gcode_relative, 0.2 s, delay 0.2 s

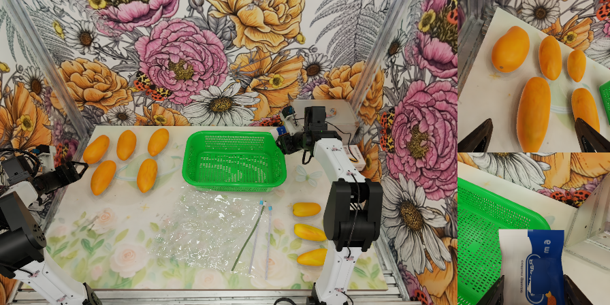R 525 -265 177, 66 29 -69, 42 -91 2, 61. L 438 470 122, 80 -27 -53, 2 -87 49, 89. Camera -136 -47 878, 65 -2 -76, -1 -100 1

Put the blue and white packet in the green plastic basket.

T1 G91 G1 X1.5 Y26.9 Z-6.7 A-1.7 B1.0 C5.3 S58.1
T2 G91 G1 X0.0 Y0.0 Z0.0 A0.0 B0.0 C0.0 S88.5
